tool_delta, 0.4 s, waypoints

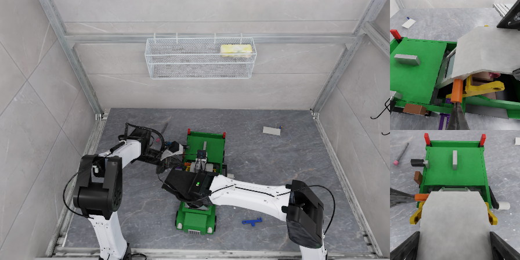R 17 743 389, 10 69 72, 99 -1 -13, 84. L -58 780 461, 88 48 0, 0 0 -100, 0. Camera 899, 0 78 63, 100 0 0

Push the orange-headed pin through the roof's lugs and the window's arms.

R503498500500500501459 L496498493500500500500
